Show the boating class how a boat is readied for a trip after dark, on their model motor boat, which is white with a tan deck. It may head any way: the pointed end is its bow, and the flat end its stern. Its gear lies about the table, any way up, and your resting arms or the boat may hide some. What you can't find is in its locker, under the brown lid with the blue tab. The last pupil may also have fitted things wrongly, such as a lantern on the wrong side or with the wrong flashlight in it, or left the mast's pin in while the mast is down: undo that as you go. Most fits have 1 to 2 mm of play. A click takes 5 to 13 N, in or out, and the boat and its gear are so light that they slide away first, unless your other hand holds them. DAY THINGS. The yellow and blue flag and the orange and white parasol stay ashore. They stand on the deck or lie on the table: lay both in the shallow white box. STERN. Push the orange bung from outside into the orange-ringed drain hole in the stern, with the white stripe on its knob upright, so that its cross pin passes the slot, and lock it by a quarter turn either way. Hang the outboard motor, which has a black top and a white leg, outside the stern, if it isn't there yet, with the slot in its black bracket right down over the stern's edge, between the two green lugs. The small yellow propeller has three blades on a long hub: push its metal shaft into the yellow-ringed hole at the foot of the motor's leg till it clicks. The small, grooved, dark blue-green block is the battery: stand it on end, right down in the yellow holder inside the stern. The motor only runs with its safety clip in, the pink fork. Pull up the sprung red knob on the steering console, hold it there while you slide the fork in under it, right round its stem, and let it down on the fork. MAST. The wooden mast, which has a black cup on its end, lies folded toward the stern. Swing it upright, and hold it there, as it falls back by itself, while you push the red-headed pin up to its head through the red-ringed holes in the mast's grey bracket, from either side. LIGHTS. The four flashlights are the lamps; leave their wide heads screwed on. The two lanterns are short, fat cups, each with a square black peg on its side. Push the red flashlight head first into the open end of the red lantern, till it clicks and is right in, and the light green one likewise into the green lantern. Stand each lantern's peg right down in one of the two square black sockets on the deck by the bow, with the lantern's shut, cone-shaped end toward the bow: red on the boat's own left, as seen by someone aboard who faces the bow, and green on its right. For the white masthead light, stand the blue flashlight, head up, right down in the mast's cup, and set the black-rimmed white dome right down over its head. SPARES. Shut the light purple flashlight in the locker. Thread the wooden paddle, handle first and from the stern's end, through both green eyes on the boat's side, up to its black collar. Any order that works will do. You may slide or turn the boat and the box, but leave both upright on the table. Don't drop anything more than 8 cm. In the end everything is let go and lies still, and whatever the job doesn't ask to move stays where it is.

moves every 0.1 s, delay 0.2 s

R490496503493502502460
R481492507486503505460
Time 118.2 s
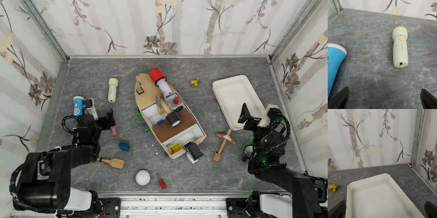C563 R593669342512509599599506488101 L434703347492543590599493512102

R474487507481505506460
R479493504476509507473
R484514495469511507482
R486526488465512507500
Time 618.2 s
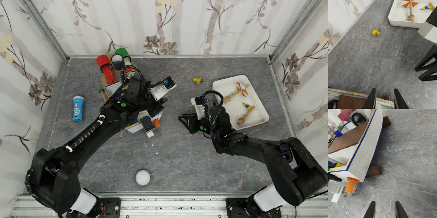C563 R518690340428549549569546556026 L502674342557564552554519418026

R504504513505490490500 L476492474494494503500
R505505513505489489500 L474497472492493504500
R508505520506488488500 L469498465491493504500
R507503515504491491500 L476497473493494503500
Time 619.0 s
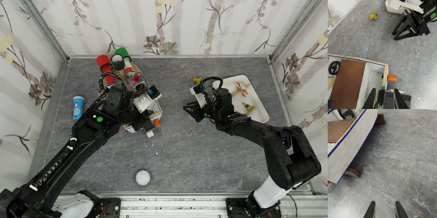C563 R523692352431557545567526569026 L489666325552569550558514420026

R506504513504490491500 L475501471493494504500
R506506513504489490500 L473506469492493504500
R508505519505488488500 L468507463490492505500
R506503514503491491500 L475505471492494504500
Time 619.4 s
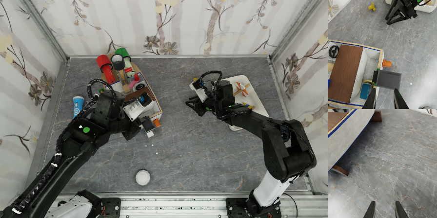C563 R526693358434561543564515575026 L482664316549573548561511421026

R509504517504489489500 L484505483494495504500
R512506522505487486500 L491508493495496503500
R516508531507485483500 L494508497496497503500
R519508532508484481500 L495507499497497502500
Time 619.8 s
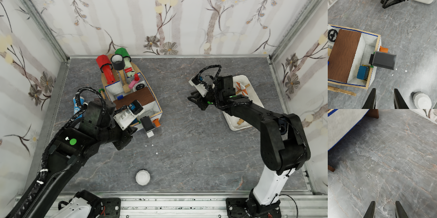C563 R529694365437565542558504581026 L476663308546576546563509423026

R519510530507483480500 L496506499498497502500
R519512527507483480500 L496505500498497502500
R514512515503487484500 L498503500
R513513510502489485500
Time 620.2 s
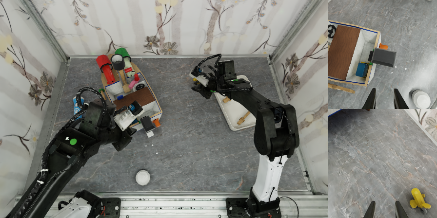C563 R534694378443570542546485588026 L476665307545577545564508424026

R511512509501490487500
R511509513502490488500
R511508510501492490500
R509510506500494492500
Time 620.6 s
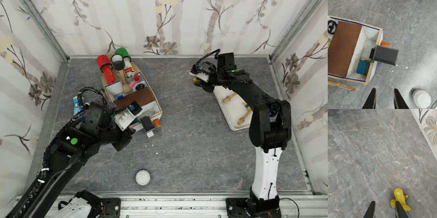C563 R538697385448575541533473590026 L475665307543578545566508425026

R505511504499495493500
R502511504498496494500
R502510504498496495500
R502509503498497495500
